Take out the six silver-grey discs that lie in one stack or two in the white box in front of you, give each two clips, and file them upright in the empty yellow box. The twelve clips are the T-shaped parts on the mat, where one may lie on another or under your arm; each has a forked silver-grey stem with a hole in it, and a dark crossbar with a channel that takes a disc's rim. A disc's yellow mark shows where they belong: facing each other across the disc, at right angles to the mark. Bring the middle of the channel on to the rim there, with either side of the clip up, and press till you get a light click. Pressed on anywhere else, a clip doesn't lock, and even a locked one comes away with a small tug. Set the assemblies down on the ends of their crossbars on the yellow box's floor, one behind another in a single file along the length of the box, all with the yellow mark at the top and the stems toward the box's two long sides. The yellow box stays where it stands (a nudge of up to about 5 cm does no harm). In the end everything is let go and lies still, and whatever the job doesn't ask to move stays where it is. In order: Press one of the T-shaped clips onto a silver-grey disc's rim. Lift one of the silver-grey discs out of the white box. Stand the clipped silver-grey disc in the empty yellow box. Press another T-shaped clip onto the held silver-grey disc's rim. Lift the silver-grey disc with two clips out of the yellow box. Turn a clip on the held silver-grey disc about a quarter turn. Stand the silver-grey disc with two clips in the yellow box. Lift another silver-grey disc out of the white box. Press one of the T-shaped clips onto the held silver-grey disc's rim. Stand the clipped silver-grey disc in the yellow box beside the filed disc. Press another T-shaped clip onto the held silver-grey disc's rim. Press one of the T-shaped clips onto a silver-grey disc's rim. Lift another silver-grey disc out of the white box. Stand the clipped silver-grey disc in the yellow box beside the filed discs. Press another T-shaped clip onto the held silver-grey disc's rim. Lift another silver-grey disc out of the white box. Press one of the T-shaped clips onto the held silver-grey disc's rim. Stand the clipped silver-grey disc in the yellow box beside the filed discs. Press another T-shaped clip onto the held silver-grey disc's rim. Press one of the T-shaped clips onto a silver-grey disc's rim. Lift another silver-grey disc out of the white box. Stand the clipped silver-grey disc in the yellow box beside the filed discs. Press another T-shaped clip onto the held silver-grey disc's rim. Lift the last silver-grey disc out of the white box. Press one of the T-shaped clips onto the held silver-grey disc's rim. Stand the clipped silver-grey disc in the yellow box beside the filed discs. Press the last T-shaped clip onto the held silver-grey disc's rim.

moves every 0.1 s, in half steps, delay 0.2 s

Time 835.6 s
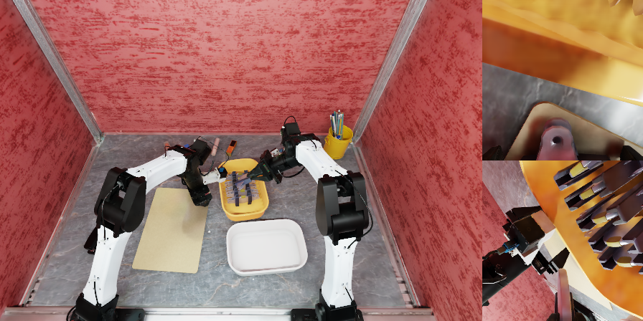C551 R509689385422563500556569455007 L465722386515599506546498411078

L498498501500500500460
L498498501500500500460
L500498500500500500460
L500498500500500500460
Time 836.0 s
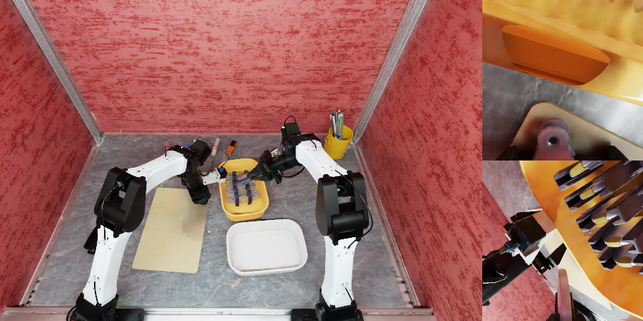C551 R509688385422563500556569455007 L465722386515599506546498411058

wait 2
R485498491500496500493 L502476504502498499490
R472498480500492500493 L504452509505494496490
R451498462500486500493 L505430502500478489490
R437498451502482499493 L508408499495460483490
R432494449502480499493 L513404490485434470490
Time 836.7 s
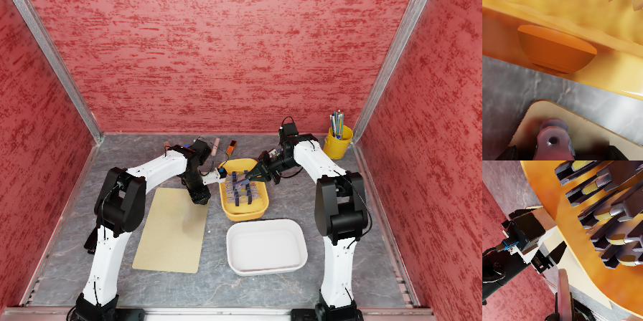C551 R506689383422563498558569456007 L465721385515599505547497412058

R431492451504482500493 L515402485479414461490
R435494454502482499493 L516408482469396452490
R436496453502484499493 L522418480461386449490
R436496453499484498493 L528428479453386446490
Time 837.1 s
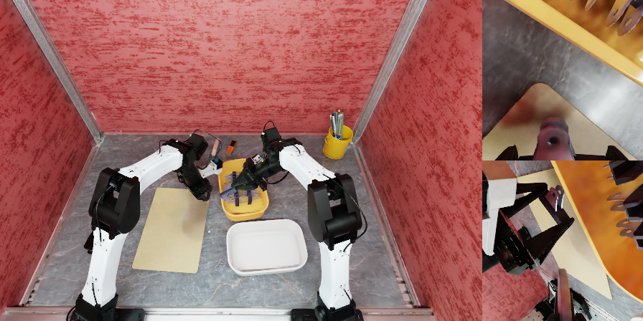C551 R494689374423563488562569464007 L466713383524597503570485431058

R435498454499484498493 L534430483450390445490
R440498456499486498493 L529428487453400451490
R442498462499488498493 L525426492457408455490
R457498477501492497493 L519430483468430466490
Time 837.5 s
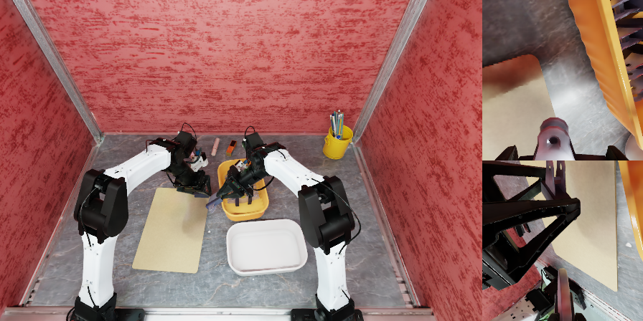C551 R483689365425563479566569472007 L468707377542591499589458484058

R469498489501496497493 L516436471476450473490
R485498504 L513444470488470481490
R493498514 L512452477496484486490
R496500517 L511462489502492490490
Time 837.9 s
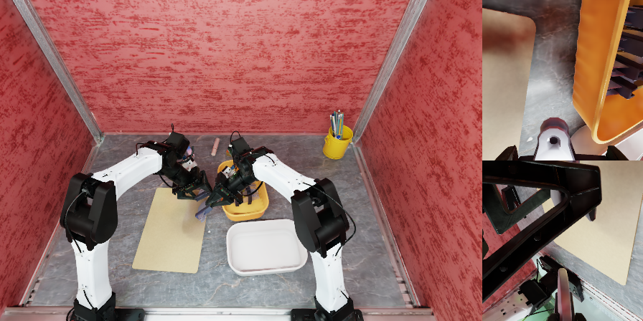C551 R476689358427563473568569476007 L470702372553585500582448523058

R496500517 L508468499505496491490
R497502514 L509472501506498493490
R499508509 L509472501507500495490
R502514504 L509470501508502494490
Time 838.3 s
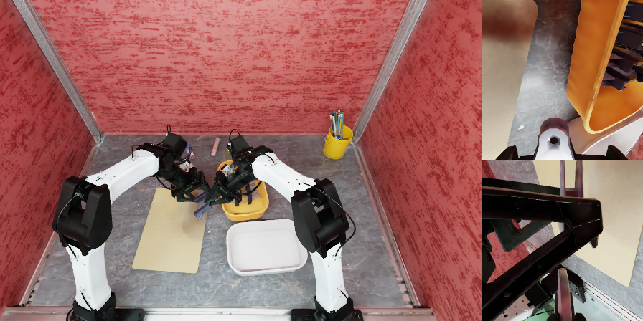C551 R475687359426563474568570477007 L470700370555583500580447530058

R502514504 L507472501508502494490
R501512502 L507474501508502494490
R501506502 L505482502505502496490
L504494500
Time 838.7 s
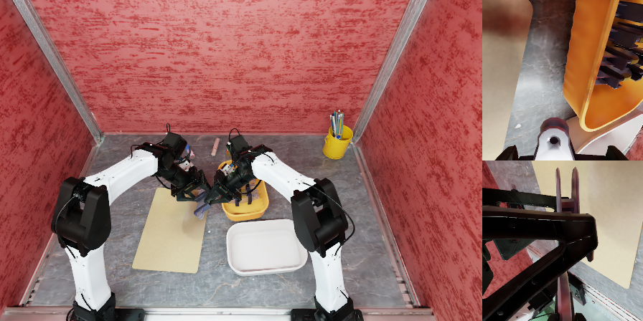C551 R475688360427564475568569476007 L471698370556583502579446529058

hold
hold
hold
hold
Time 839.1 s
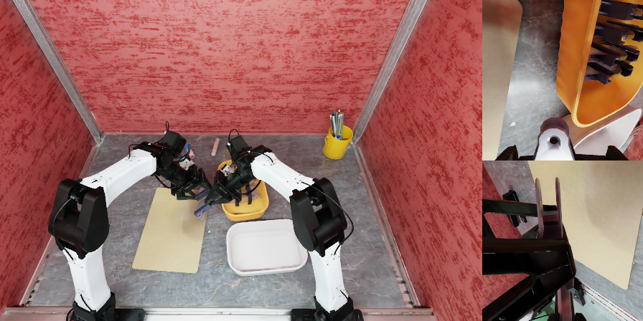C551 R475689360427564475569569476007 L471696370557582503578444528058

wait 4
R500500500 L498504496496498502490
R502500504503500501493 L496506491493498503490
R500500504 L495508489492498506490
R500502504 L494510487492496506490
R500502504504502500493 L496510491493496505490
R500502504 L494510492493496505490
R500502504 L494510492493498503490
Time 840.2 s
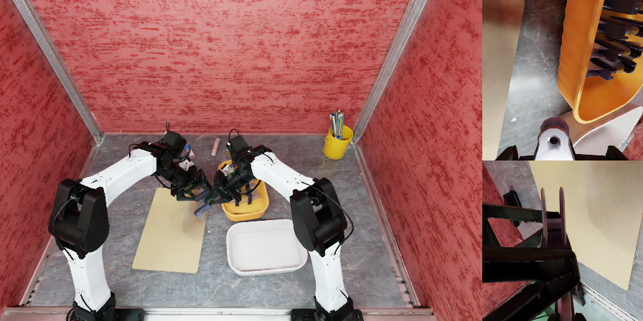C551 R475689360427564475569569476007 L471696369557582501579445529058

R503504503499504498493 L496508491494498502490
R504506505498506496493 L498508490494500501490
R506506504498506494493 L501506487494502501490
R506506504498506494493 L502504484493504499490
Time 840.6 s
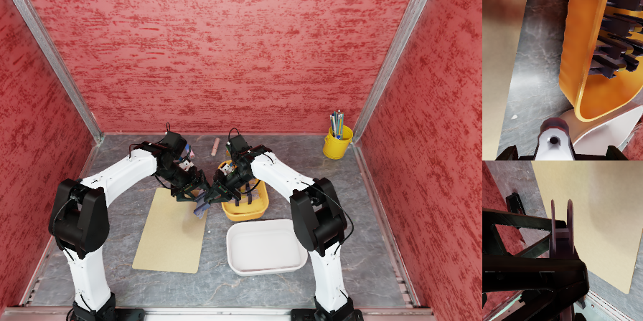C551 R475688361427564476568569477007 L471696368557583500579446529058

R506506504496506495493 L504504483495506498490
R506510508502506495493 L504504479490506498490
R508512514507506495493 L504504474486506497490
R511514519508506492493 L503502471486504497490
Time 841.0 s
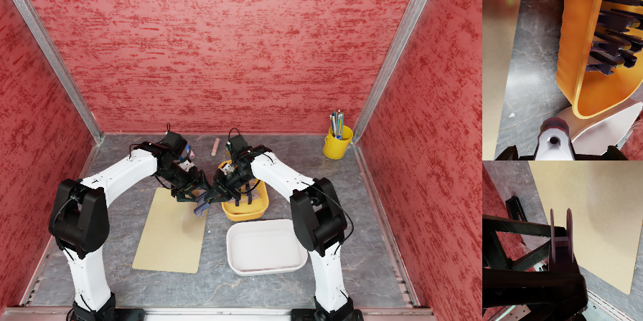C551 R475689361427564477568569475007 L472695368558582499578445528058

R512516523508508492493 L504502470486504497490
R510512524507510491493 L506502469488502498490
R509510527505510491493 L507502466488502498490
R509510520506508493493 L504502474490502498490
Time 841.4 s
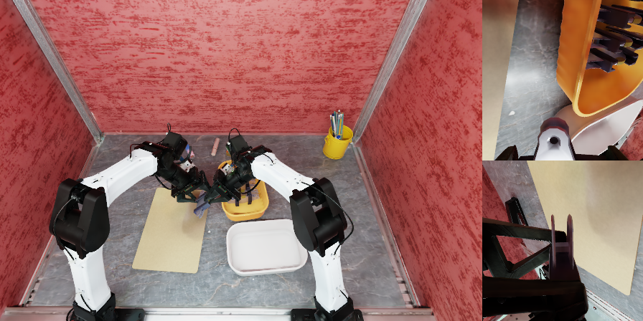C551 R475689362427564477568568474007 L472695367558582498579445528058

R508508514506504493493 L502504480491502499490
R508508514507504495493 L502502480491502499490
R508508514507504495493 L502502480491502499490
R508508514507504495493 L502502480491502499490
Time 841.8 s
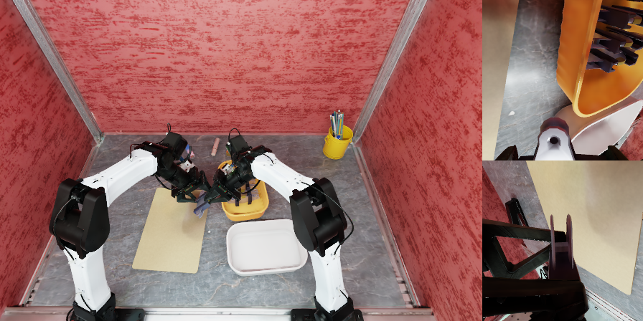C551 R475689362427564477568568473007 L472696367558582498579445529058

R508508514507504495493 L502502480491502499490
R508508514507504495493 L502502480491502499490
R508508514507504495493 L502502480491502499490
R508508514507504495493 L502502480491502499490
R508508514507504495493 L502502480491502499490
R507508512505504496493 L502502480492502501490
R507508512505504496493 L502504480492502501490
R507508512507504495493 L503504481493502503490
R508508514507504495493 L503504481493502505490
R510510518508502494493 L501502478491504504490
R512514523515502494493 L502500475486506502490
R509510527510506493493 L504500474490504502490
R506508530505512491493 L506502473497500503490
R506506524504508494493 L505502481
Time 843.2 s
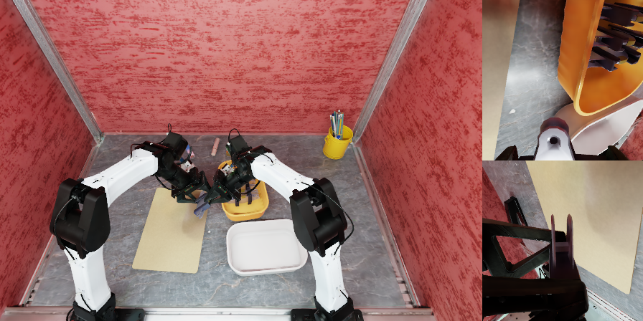C551 R475689361427565477569568474007 L472696367557582496579446529058

R505504517505504496493 L501500487497502503490
R502502519508502499493 L497498488498504505490
R502502519508504499493 L497496488500504504490
R502502519508504499493 L497498488
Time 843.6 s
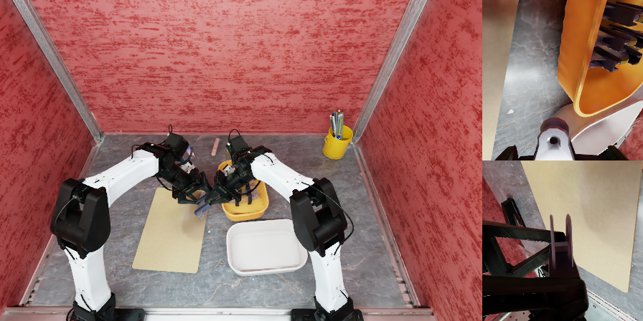C551 R475690361428565477569566472007 L472696366558582496579446530058

R502502519508504499493 L497498488
R502502519508504499493 L497498488
R502502519508504499493 L497498488
R502502519508504499493 L497498488
R502502519508504499493 L497498488
R502502519508504499493 L497496488
R502502519508504499493 L497496488500504504490
R502502519508504499493 L497496488500504504490
R502502519508504499493 L497496488500504504490
R506506524513502499493 L496494485494506502490
R507508527517502499493 L497492482490508502490
R506506530512506497493 L499494478494506502490
R503506533506510493493 L501498478500500504490
R503506527507508495493 L499500483501500502490
R502504519506504498493 L496498491500502504490
R501502522508502499493 L494496492
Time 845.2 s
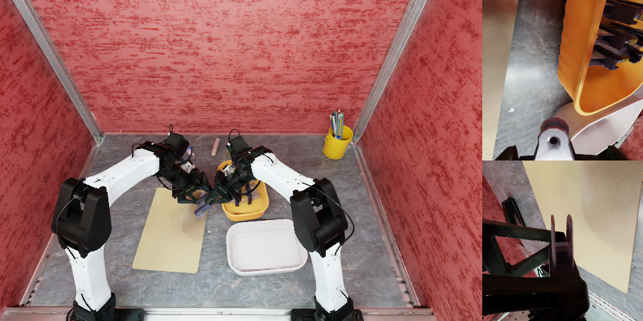C551 R475690361428566477569567473007 L473696366557582496579446530058

R501502522508502499493 L493496490
R501502522508504499493 L494496492
R501502522508504499493 L494496492
R501502522508504499493 L494496492
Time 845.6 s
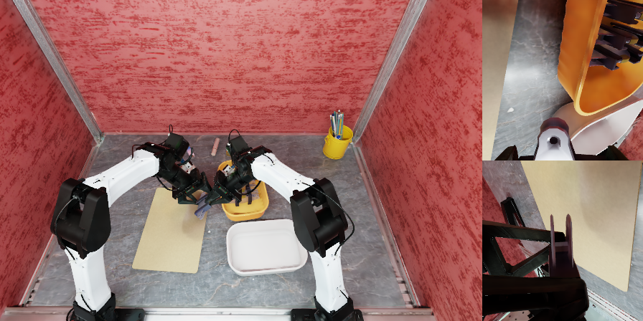C551 R475690360428566477570566472007 L473696366557582496579446531058

R501502522508504499493 L496496491
R501502522508504499493 L496496491
R501502522508504499493 L496496491
R501502508504502500493 L497500499501502502490
R500500496500500500493 L499502507500500500490
R501498493 L499506513
R502496490 L499508518
R503494486 L499508529
R502490484 L499508538
R501486482 L495506539506498499490
R499484478 L493506540509498501490
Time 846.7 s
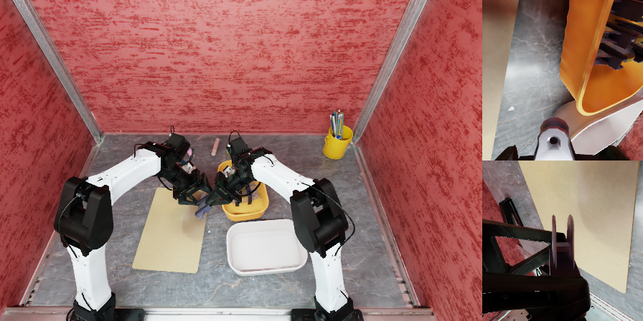C551 R476691360428566477570566473007 L473697366557582492579448531058

R497484477 L493502534512498502490
R497482477494498502493 L495500528513500501490
R498484479494496502493 L494496522515500500490
R498484479494496502493 L494494518517502499490
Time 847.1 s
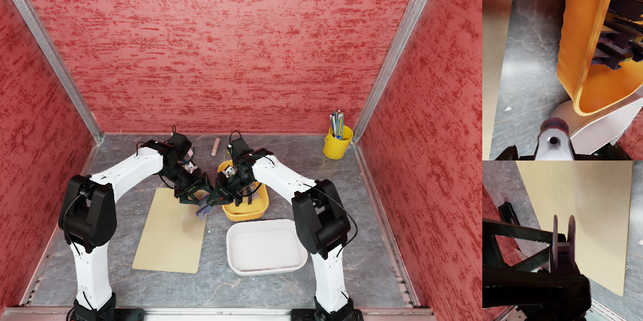C551 R476691361429567480570566473007 L474697366558581490579447531058

R498484479494496502493 L494492518517502499490
R495482478495496504493 L494490516518500501490
R495482483495496504493 L493488520518500501490
R496482486498498505493 L492488523518498501490
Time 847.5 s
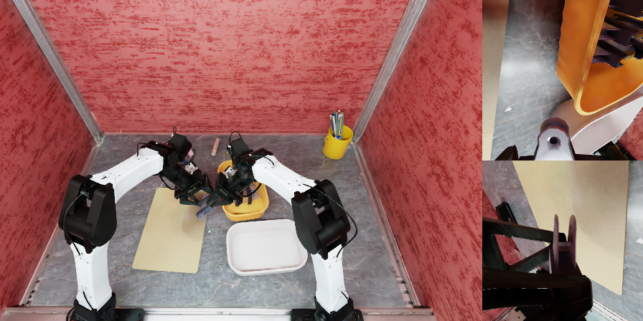C551 R477691360430568479571565473007 L474698365558581490579447529058

R496484491498498505493 L491490524518498501490
R495486493498498505493 L489490526516496502490
R496490495498498505493 L488492527517496504490
R496492495 L488496527515496504490
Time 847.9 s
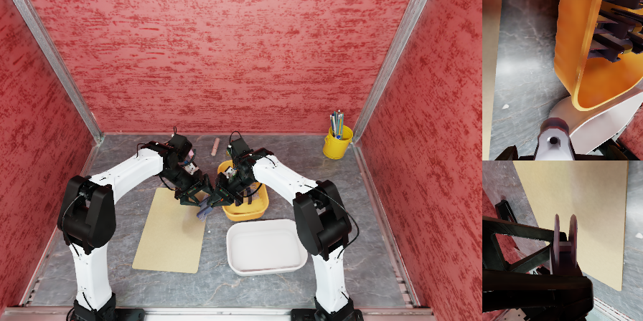C551 R477690359430568479571565472007 L475697364559580489579445528058

R497494497 L491500524512496503490
R497496499 L493500520510498502490
L496500515507498501490
L498498510
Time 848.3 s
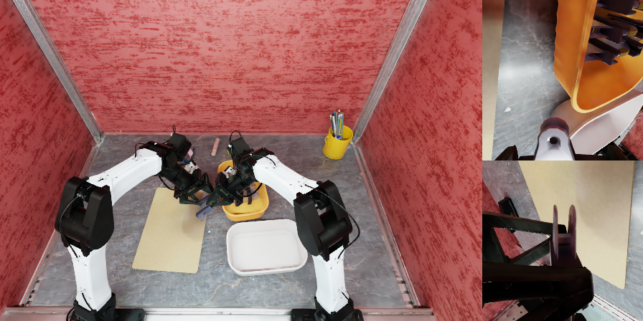C551 R477689359429567478570566473007 L474697366558581493580445526058

L499498507
hold
hold
hold
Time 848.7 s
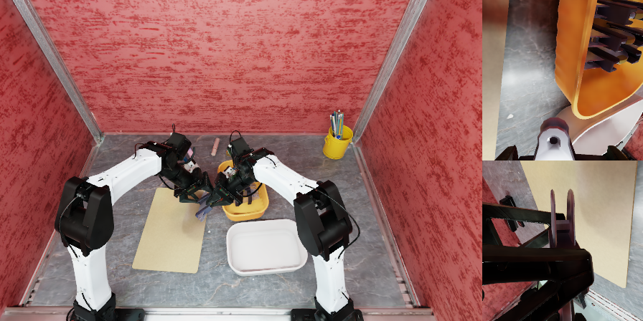C551 R476689358428566478570566472007 L474697367557582495580445525058

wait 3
R502500504500502500493 L501498497497500497490
R502500506498504501493 L500496496495498498490
R503500507 L499496494495498498490
R503500507496506502493 L501496491492498497490
R501500506 L502496490492498497490
R501500506 L502496490494498496490
R503502507500504500493 L502496490494500496490
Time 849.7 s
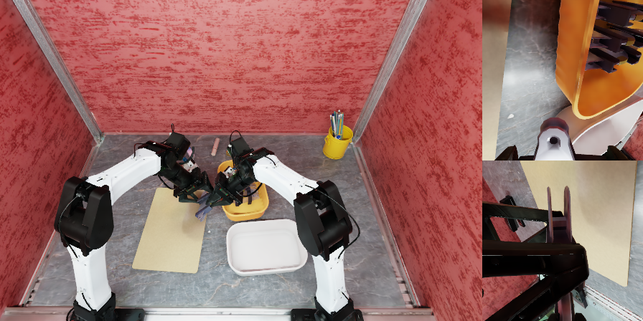C551 R476689358428566477570566471007 L473697367558582495580445526058

R504504509499504498493 L504496489494502496490
R505504511499506498493 L505498487494502496490
R506506513498508496493 L506498484494504496490
R506506515498508496493 L507496482494506496490
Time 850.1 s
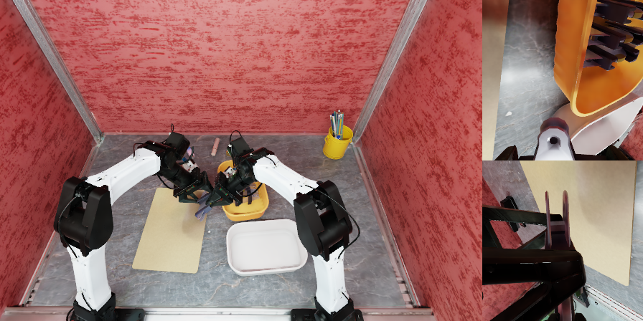C551 R476688358428566477569565470007 L473696367559581495579445527058

R507508517500510496493 L508496479493508494490
R509510520505508496493 L509496476491508493490
R509514527510506493493 L511494474487508495490
R511516530512508493493 L510494472487506495490
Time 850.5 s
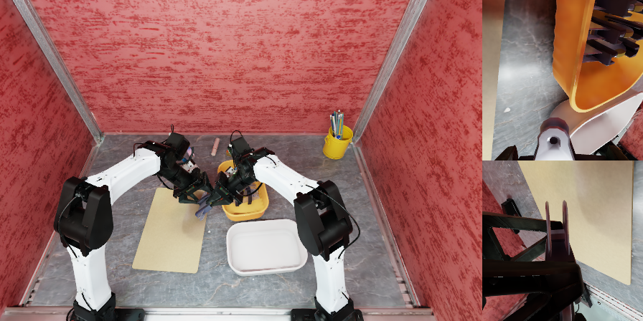C551 R477688359428566478569564467007 L474696366560580493579444527058

R514520533511510491493 L509494470488504497490
R514520533511512489493 L509496470490504498490
R512518534508512488493 L510498472492502497490
R510514528507510491493 L506500478493502499490
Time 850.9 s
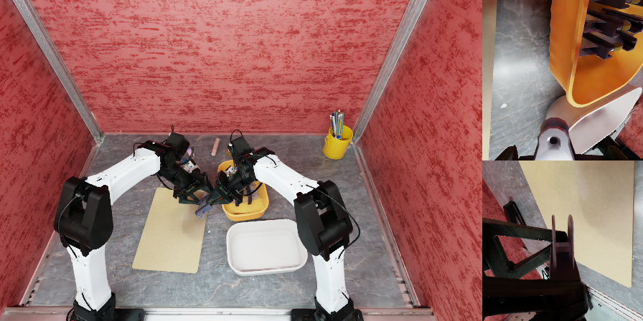C551 R476688360428566479569565467007 L474695365561579491578443526058

R509512520507506495493 L504500485493502499490
R509514520508504494493 L504502483491504499490
R509516522508506494493 L504502483491504499490
R511516521508506494493 L504502483491504499490
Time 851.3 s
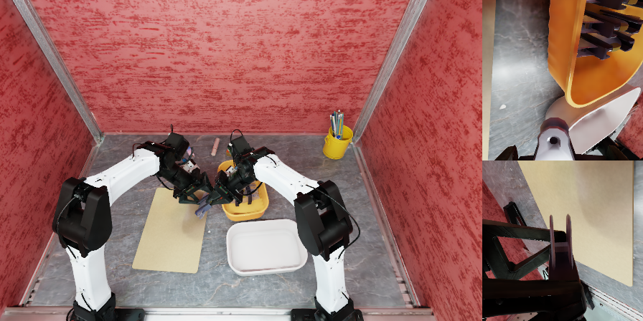C551 R476688360428566479569564466007 L474695365561579492577442526058

R509516522508506494493 L504502483491504499490
R509516522508506494493 L506502482491504499490
R509516522508506494493 L504502483491504499490
R509516522508506494493 L504502485491502499490
R509516520508504494493 L504502485491502499490
R511516519508504492493 L504504485491502499490
R511518519508504492493 L504504485493502499490
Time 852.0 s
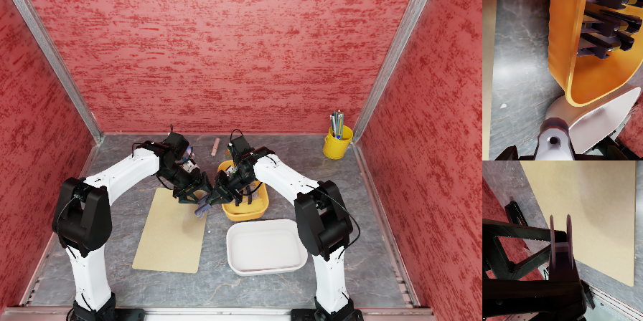C551 R476688360427565479568565466007 L474695365561579492578442526058

R511518519508506492493 L504504485493502499490
R511518519508506492493 L504504485493502499490
R511518519508506492493 L504504485494502501490
R511518519508506492493 L504504485494502502490
R511518519508506492493 L504504485495504504490
R511518519508506492493 L503504486496504506490
R514520522512504493493 L504502483491506504490
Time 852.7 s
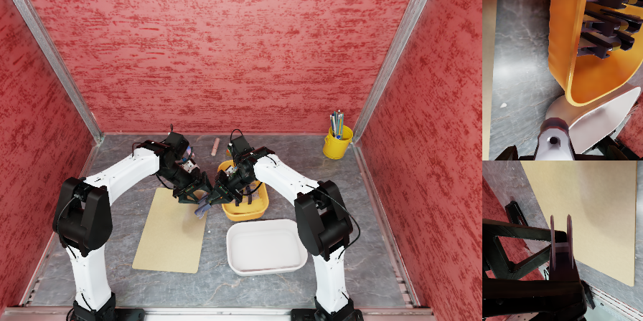C551 R476688360427565479568565466007 L474695365561579492578443526058

R516524528516504491493 L504500479488508503490
R514524529511508489493 L506502478493504503490
R512522532505512487493 L508504477499498503490
R511520526504510489493 L506504482
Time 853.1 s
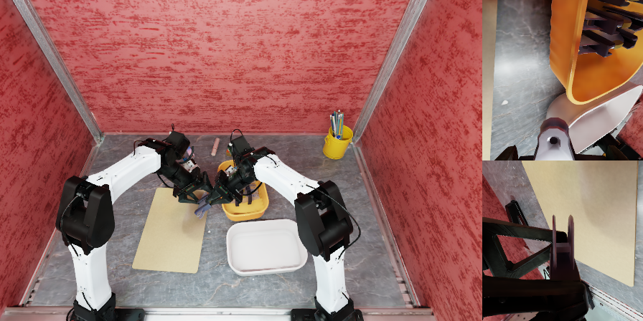C551 R476688360427565479568565467007 L474694365560579489579444526058

R509516520506506493493 L502504488501500502490
R506512524509504496493 L499498492
R506512524510504498493 L499498492
R506512524510504498493 L499498492
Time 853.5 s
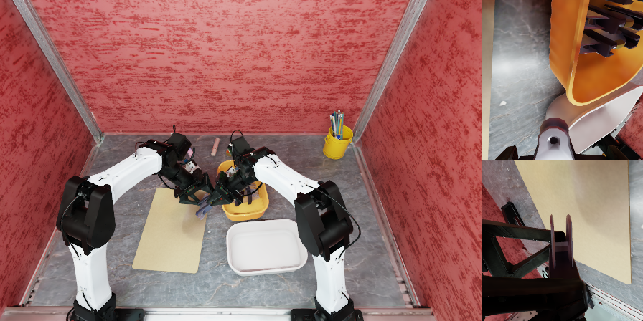C551 R477688359428567479569563465007 L475695364560579489578444527058

R506512524510504498493 L499498492
R506512524509504496493 L498498490
R506512524509504496493 L498498490
R506512524510504498493 L499498492
R506512524510504498493 L499498492
R502506510506502498493 L499500498501500502514
R499498494500500500493 L501502506500500500512
R500500496 L501502506500500500511
R498498496 L506500508
R497496499 L507504512506500498500
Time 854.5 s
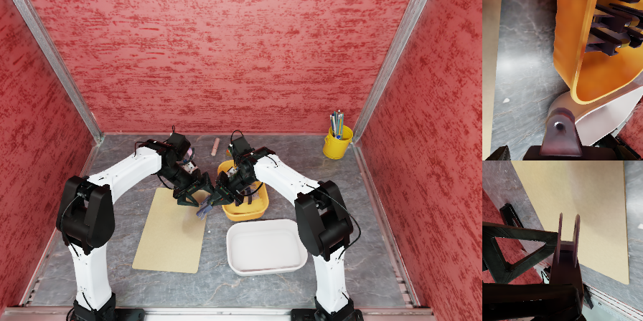C551 R478689359429567479570562464007 L474695364559580488579446528069

R497494499 L508504514507500497500
R497494499 L508504514507500497500
R497494499 L508504514507500497500
R511498491521486498493 L495484519509500496500
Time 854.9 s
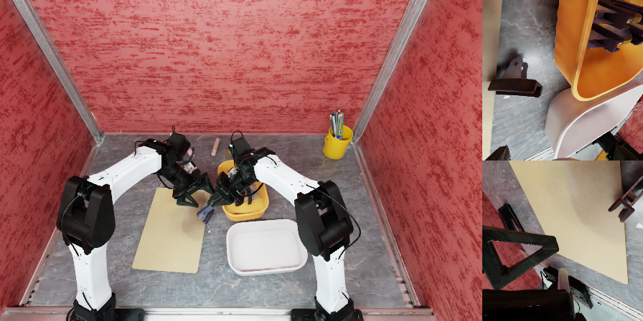C551 R478689359429567478570562464007 L474695363559580487579446529069

R526504485539474494493 L482464525511500495500
R547508478564452486493 L449454518520500502500
R560510472580436479493 L414454513529498512500
R568512482591418468493 L380468504541498524500
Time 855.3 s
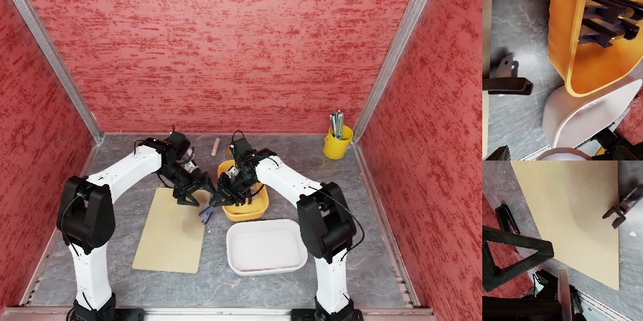C551 R480690359432571483573564476007 L474693363561578486578444527069

R576516489595404457493 L362476498551498533500
R576516504588396447493 L357488501556500544500
R574516510581394439493 L352498509559500551500
R565504515571390437493 L350500521560498555500
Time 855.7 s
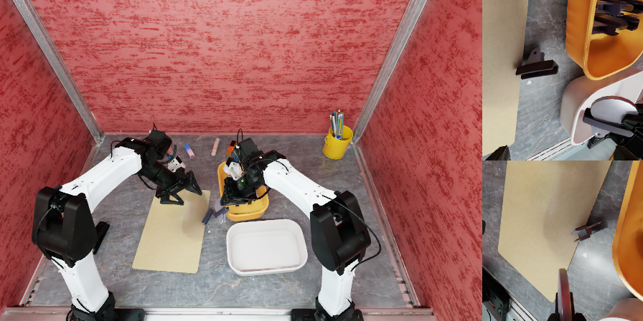C551 R489689359445584498579552531007 L461687360557582495581445519069

R556494519564388436493 L348500526561496556500
R554494518556386432493 L347494524558494558500
R552504515548386429493 L349490523555494557500
R551520502533392429493 L350488521549492558500
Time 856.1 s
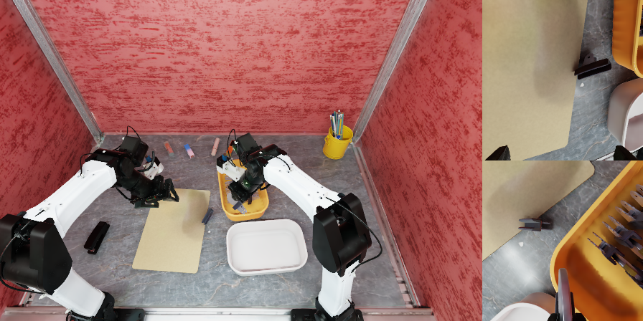C551 R498688364467593514560509580007 L443687356541590513590458506069

R546528496524400433493 L350486516547492558500
R533540497511422445493 L362486513541490554500
R523548499503440457493 L369484510535490552500
R514552498496462469493 L394484513529488542500
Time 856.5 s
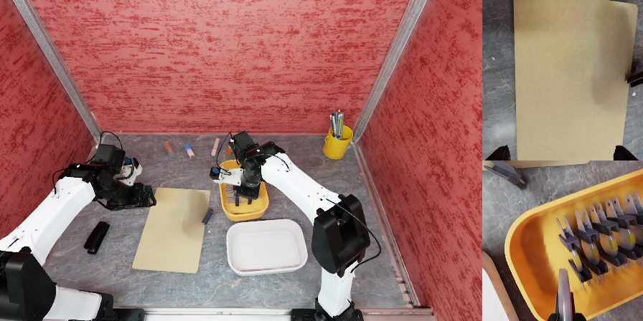C551 R504687368485595526514476596007 L425686354523593530597476500069

R507552495491476478493 L413486516524488535500
R504544489489486485493 L436488519520490526500
R504538483486492488493 L448488520518490523500
R505532481487494490493 L457488521517488519500
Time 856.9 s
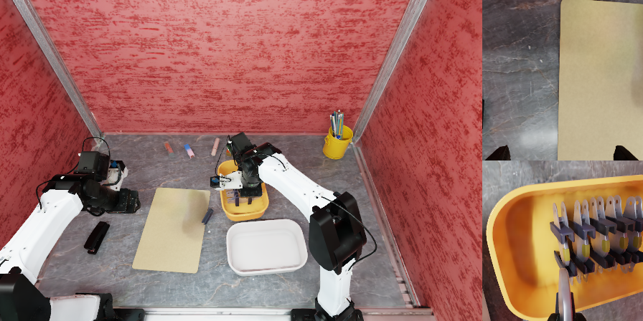C551 R506690370491595529494470595007 L415686353511592537599489499069

R504534479485494491493 L459488522516488517500
R504534479485496491493 L461486521515488515500
R506534478485496489493 L461486521515488515500
R506530478485496491493 L466488517513488514500
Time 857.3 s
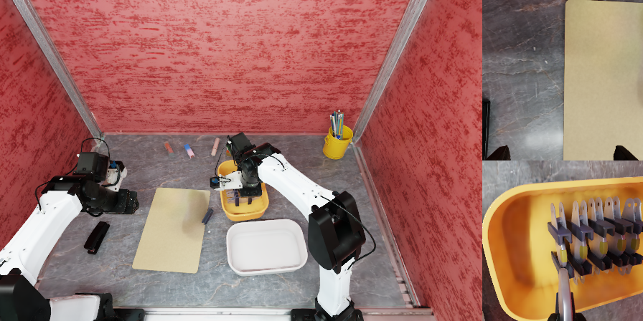C551 R506690371491595530492470595007 L414686353509592538600491498069

R504522479488498492493 L475492513509492511500
R502508484494498496493 L484496509505494507500
R500502489 L491498504
R500500496 L496500502
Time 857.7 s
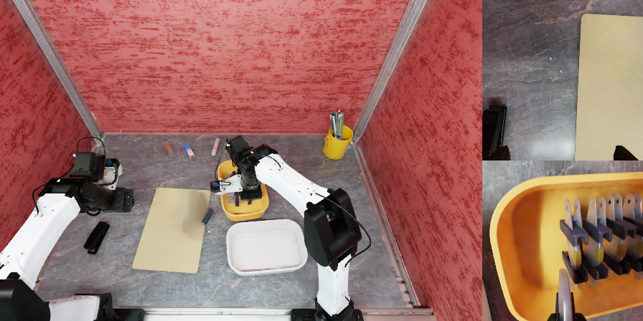C551 R507694369495597524490475596007 L410684355503590544600496501069

hold
hold
R501496502
hold
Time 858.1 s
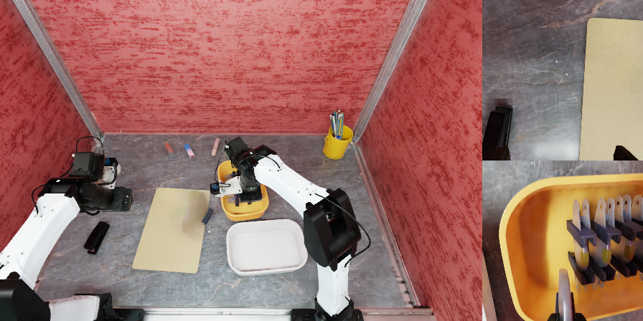C551 R507694368495597523489476597007 L409684355501590544600498503069

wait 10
R499488513497518512493 L524508501496508502473
R502478525493534525493 L546514502492518501473
R504470531482560540493 L581524507486530504485
R511464537472580551493 L602528510485538504500
